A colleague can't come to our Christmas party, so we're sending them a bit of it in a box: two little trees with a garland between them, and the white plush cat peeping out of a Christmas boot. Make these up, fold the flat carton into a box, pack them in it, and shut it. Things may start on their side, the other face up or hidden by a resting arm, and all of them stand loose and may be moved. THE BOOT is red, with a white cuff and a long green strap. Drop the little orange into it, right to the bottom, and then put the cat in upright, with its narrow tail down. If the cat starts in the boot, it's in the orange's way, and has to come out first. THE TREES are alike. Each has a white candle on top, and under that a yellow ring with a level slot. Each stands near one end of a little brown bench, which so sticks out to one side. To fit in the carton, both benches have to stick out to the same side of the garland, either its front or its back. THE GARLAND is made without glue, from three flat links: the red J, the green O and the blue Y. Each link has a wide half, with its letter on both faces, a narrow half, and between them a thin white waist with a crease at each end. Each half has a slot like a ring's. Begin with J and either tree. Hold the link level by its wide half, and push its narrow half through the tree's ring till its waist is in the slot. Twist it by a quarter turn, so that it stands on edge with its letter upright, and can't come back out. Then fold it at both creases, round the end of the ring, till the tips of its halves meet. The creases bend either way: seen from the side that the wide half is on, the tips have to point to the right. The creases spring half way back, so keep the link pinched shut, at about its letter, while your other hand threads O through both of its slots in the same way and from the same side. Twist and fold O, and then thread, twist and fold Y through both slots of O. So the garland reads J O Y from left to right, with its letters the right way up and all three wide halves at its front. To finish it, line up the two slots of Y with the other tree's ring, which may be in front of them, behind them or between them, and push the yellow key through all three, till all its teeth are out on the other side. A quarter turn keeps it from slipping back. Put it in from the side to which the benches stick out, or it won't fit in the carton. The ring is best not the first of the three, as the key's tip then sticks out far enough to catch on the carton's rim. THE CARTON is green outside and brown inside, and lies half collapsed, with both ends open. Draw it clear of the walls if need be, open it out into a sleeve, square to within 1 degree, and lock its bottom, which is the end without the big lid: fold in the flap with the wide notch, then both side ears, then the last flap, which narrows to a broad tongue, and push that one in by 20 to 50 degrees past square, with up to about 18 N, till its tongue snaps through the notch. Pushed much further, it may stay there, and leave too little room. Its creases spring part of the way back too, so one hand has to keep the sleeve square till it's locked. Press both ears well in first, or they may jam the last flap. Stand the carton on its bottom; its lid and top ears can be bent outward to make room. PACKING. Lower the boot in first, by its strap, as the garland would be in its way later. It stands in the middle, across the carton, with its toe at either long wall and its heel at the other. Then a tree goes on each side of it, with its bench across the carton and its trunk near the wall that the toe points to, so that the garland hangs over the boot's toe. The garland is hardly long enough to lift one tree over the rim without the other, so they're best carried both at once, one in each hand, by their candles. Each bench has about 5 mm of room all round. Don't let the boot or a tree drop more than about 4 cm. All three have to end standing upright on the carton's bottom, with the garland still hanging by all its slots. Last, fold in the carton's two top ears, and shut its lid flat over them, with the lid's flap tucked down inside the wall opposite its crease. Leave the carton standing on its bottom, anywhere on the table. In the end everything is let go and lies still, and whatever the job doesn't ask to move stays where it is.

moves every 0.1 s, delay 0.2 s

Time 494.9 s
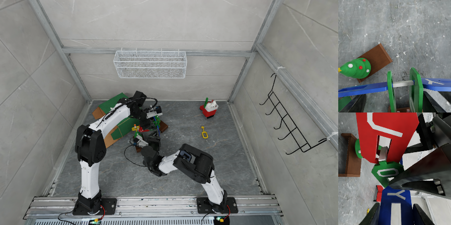C550 R491686362518502598500400502043 L484688378552584514523501403074

L505501503
L504500503
L504500502
L503500502
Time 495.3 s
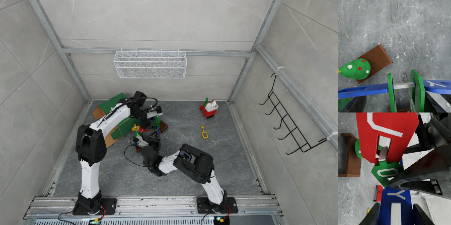C550 R491686362518502598500400502043 L485689378553584514523501403074

L503500502
L503500502
L503500501
L503500501
L503500501
L502500501
L502500501
L502500501
L502500501
L502500501
hold
R503500501500492500490 L502501500
R506501501500484500490 L503501500
R508498502501477501490 L503501500
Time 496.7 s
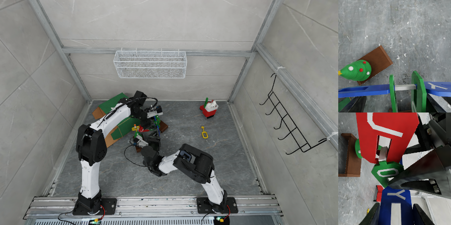C550 R491687362517503599499400503043 L485689379553584514523501403074

R506485505503474505490 L504501500
R503475508504472509490 L504501501
R501474507505471508490 L504501501
R500477506504471507490 L504501501
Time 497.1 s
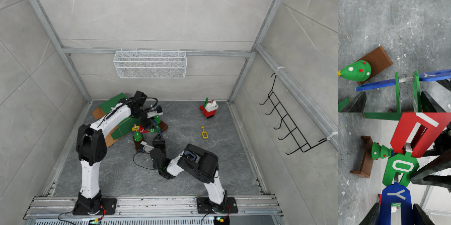C550 R495692362494507600494400507043 L486689379553584514523501403074

R499479505505470506490 L504500500
R497479504505470505490 L503500500
R497478503505469505490 L503500500
R496478502506469505490
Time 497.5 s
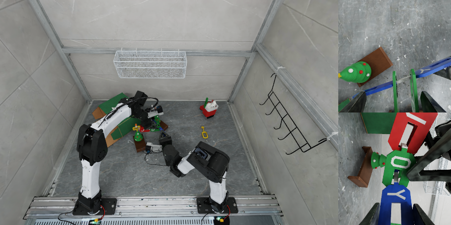C550 R499693365468509594495400507043 L486689379553583514523501403074

R496477501506468505490
R495478501506468504490
R495478500506467503490
R494478499507467503490
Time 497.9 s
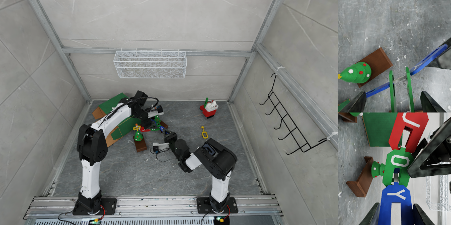C550 R501693368444509583496400508043 L486689379554583514523501403074

R493478499507467503490
R492479500507467503490
R492486501505467501490
R494492501504467500490
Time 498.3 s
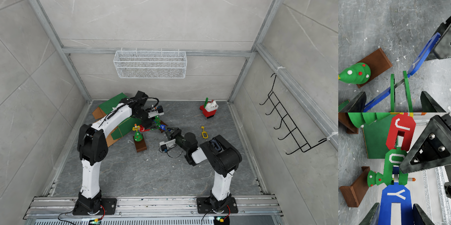C550 R502689371424504564498400505043 L487689379554583514523501403074

R494493500503467500490
R493495496503475499490
R493496494502476499490
R495497496502475499490
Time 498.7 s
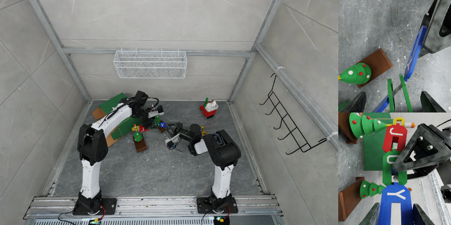C550 R503688374410502543499400503043 L487689379554583514523501403074

R496498499502479499490
R500498502501479499490
R500499500501477499490
R499499500501480499490
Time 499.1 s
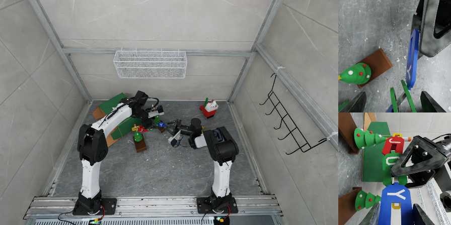C550 R501687375403502524498400501043 L487689379554583514523501403074

R500500498500486499490
R501501494499492499490
R501500496499495500490
R501499500500497500490
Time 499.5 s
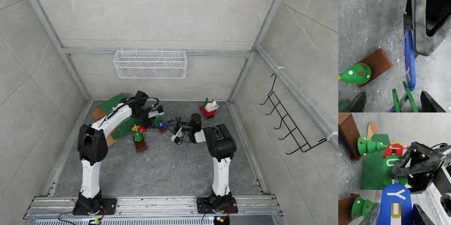C550 R501687375400502510498400501043 L487689379554583514523501403074

R501498501
R501498501
R501497502
R501497502
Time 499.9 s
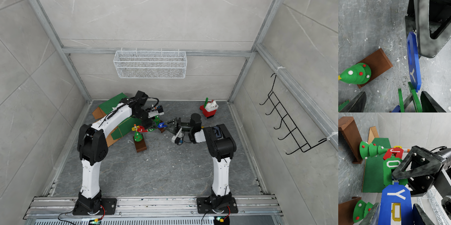C550 R501687374400502508498400501043 L487689379554583514523501403074

R501497502
R501497502
R501497502
R501498502
R501499502
R501501501
R501501501
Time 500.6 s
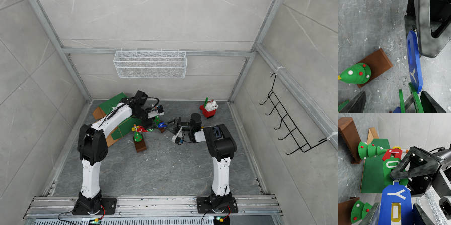C550 R501686374400502507498400500043 L487689379554583514523501403074

R501501501
R501501502
R501501502
R501501502
R501501501
R501501502
R501501501
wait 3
L506501501
L512500502
L517500503
L518498503
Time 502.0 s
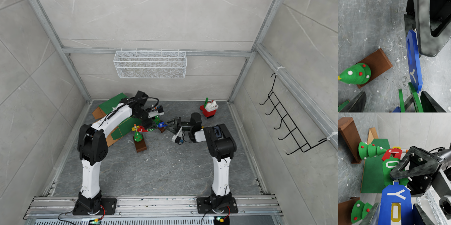C550 R501686375400502507498400501043 L489690379554583513523500403074

L513496503
L509496504501499500492
L507496505501498500492
L504497504501498501495
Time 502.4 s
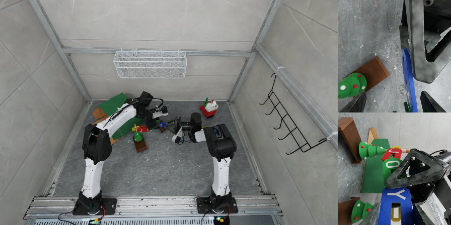C550 R501687375400502507498400501043 L494690379555583512522500402069

L503497502501499501490
L502497501502499501490
L501496500502499501485
L500496499502499501490
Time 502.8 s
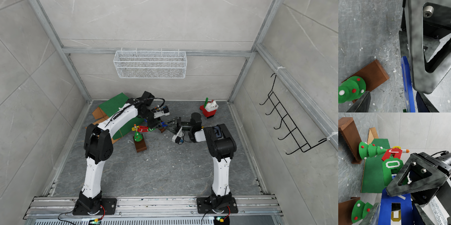C550 R501687375400502507498400501043 L495690379555583512522499402057

L499496498502499501486
L498496498502498501491
L498495499502498501495
L498492501504499501500
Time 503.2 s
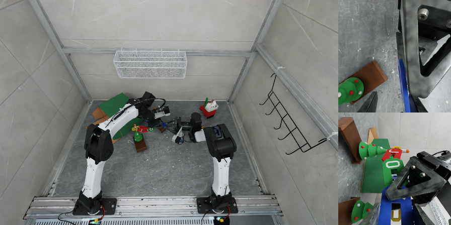C550 R501687375400502507498400501043 L496691378555583510522498402039

L498489503504499500500
L498489503504499500500
L498489503504499500500
L498489503504499500500
L498489503504499500500
L498489503504499500500
L498489503504499500500
L499489503504499499500
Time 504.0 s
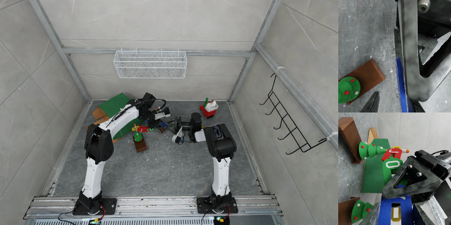C550 R501687375400502507498400501043 L496692377554584510522497403039

L499489502504499499500
L499491501503500499500
L499493500
L500495500
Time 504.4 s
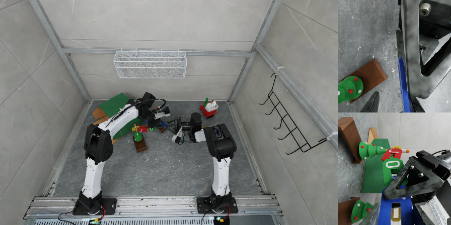C550 R501687375400502507498400501043 L496690378554583512523500403039

L499495500
L499495500
L500495500
L499495500
L499495500
L499495500
L500495500
L499495500
L499495500
L500495500
L499495500
L498489500501500500511
L497482500501500500511
L495476501501500500519
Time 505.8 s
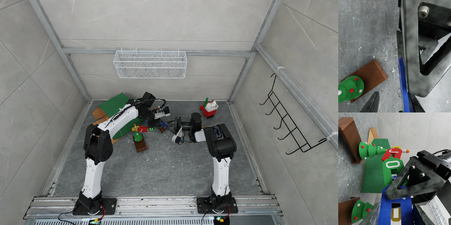C550 R501687375400502507498400501043 L496690378554583512523500403043

L494472501502500499513
L491475499500500501519
L488479497499500502512
L481483494498500506507
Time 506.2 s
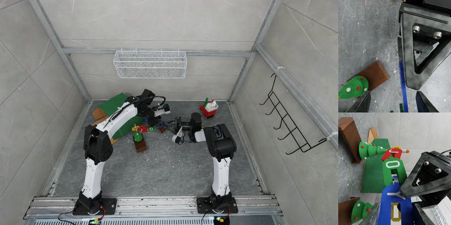C550 R501687375400502507498400501043 L496684378554583514523501403068

L472492492497500509500
L463499489496500513500
L458501488496500515500
L459497487497501515500
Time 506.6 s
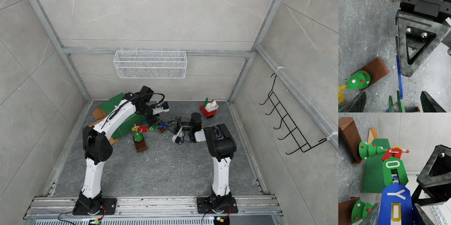C550 R501687375400502507498400501043 L491680376550586512523500403074

L463493488499501514500
L468492489499501512500
L475493492500501508500
L478494494500501507500
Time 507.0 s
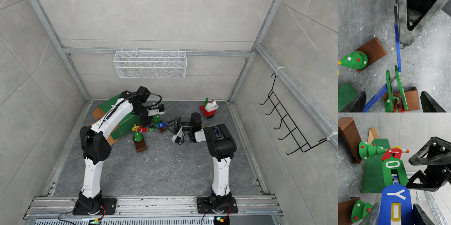C550 R501687375400502507498400501043 L482681373538592509523500403074

L480495495500501506500
L480496495499501506500
L481497495499500506500
L482496495499500506500
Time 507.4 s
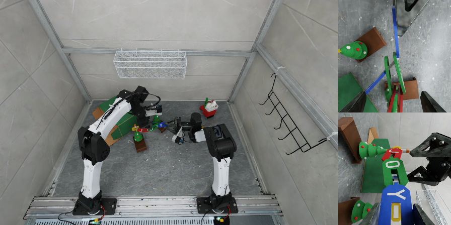C550 R501687375400502507498400501043 L478680371533594508523501403074

L482495495499500505500
L483494495499501505500
L485494497500501504500
L489494498
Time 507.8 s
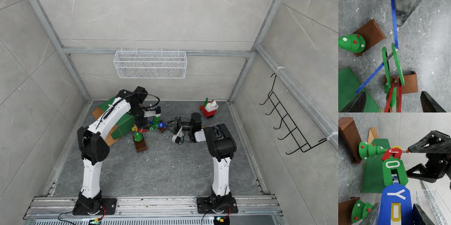C550 R501687375400502507498400501043 L475681370528596507523500403074

L491494499
L492494499
L493494499
L493493499
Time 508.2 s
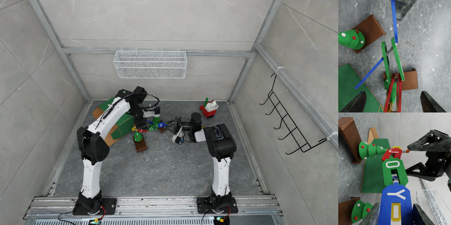C550 R501687375400502507498400501043 L474681370527596507522500403074

L493494499
L493494499
L493493499
L493493499
L493493499
L493493499
L493493499
L493493499
L493493499
L493493499
L493494499
L494494500
L496496500
L498498500
L498499500
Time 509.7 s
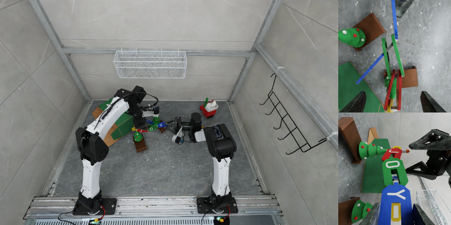C550 R501687375400502507498400501043 L473679370526596507522501402074

L498499500
L498499500
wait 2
L499506500
L499513500
L499518500
L499520502
L501518504
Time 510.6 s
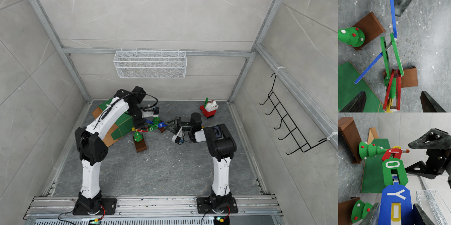C550 R501687375400502507498400501043 L472681369526596506522500402074

L501512505
L501510504
L500509504
L500512502
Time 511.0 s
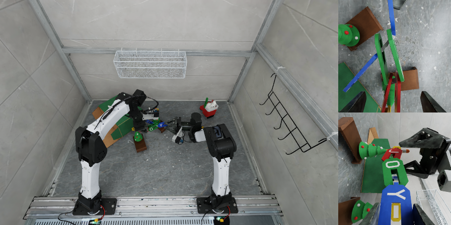C550 R501687375400502507498400501043 L472685369526596506522501402074

L500513502
L500512502
L500509502
L500506502
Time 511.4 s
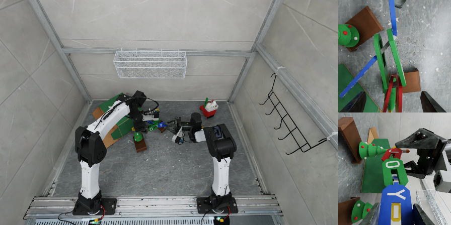C550 R501687375400502507498400501043 L472688369526596506522500402074

L499504502
L499504501
L499504501
L499504500
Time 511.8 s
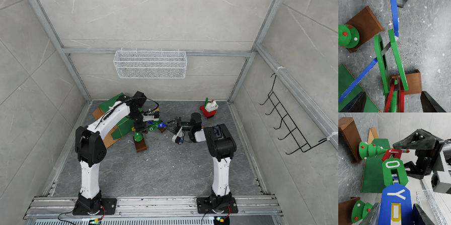C550 R501687375400502507498400501043 L472688370526596507522501402074

L499504500
L499504500
L499504500
L499504500
L499504500
L499504500
L499504500
L499504500
L499504500
L499503500
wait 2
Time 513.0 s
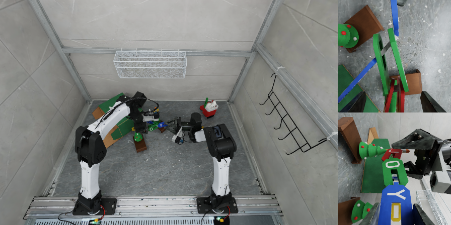C550 R501687375400502507498400501043 L472689370526596507522501402074

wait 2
L506500503500500498500
L512500507500500496500
L518500509501500495500
L524500512501500493500
L529504512500500493500
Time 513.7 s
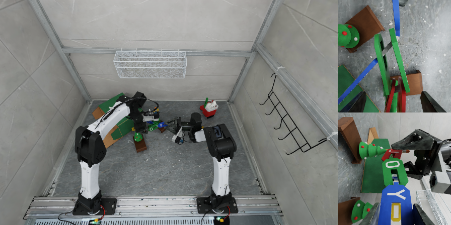C550 R501687375400502507498400501043 L473688371527596509522503402074

L530509512498499493500
L532512511497500493500
L533512510497500493500
L527510507497500494500
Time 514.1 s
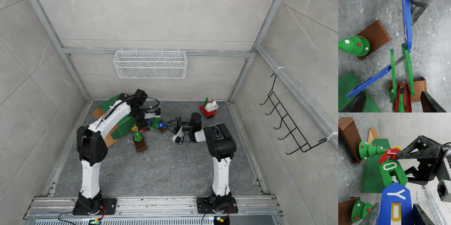C550 R501687375400502507498400501043 L477687375532594512523505403074

L525509506497500494500
L524509505497500494500
L525509505498500494500
L523510504497500495500
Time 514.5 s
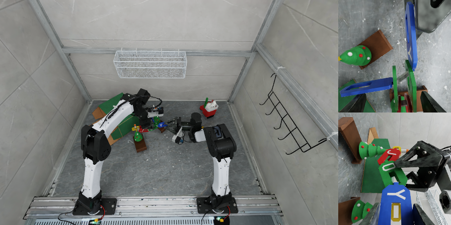C550 R501687375400502507498400501043 L481687377536593512523504403074

L523510503497500495500
L523511503497501494500
L523511503497501494500
L524511503498501493500
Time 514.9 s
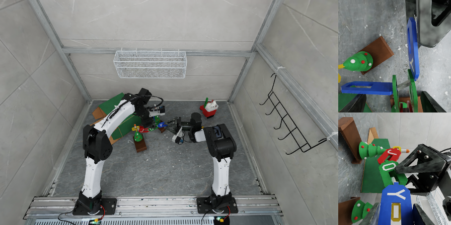C550 R501687375400502507498400501043 L484687378538591513523504403074

L522511502497501494500
L519511501497501496500
L516513499496501497500
L515513499496501498500
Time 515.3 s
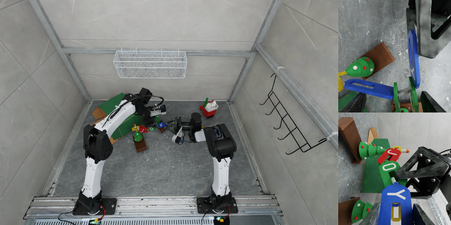C550 R501687375400502507498400501043 L486686379542590514523505403074

L515513499496501498500
L515513499496501498500
L515513499496500498500
L514512499497500497500
L512510499497500498500
